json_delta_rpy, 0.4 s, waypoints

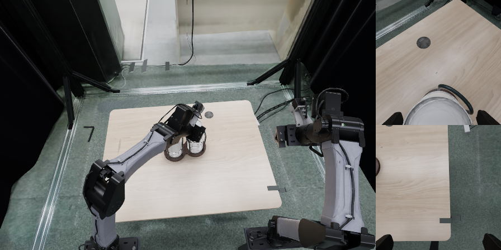R 269 -353 315, 44 2 -90, -2 -100 -3, 92. L 424 -45 188, 56 -47 -69, -64 -77 0, 77. Camera -86 9 954, 56 -2 -83, -7 -100 -2

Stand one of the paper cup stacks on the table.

{"left": {"position": {"x": 0.0, "y": 0.0, "z": -0.2}, "rotation": {"roll": -0.1, "pitch": 0.1, "yaw": 0.1}, "grip": 0.62}}
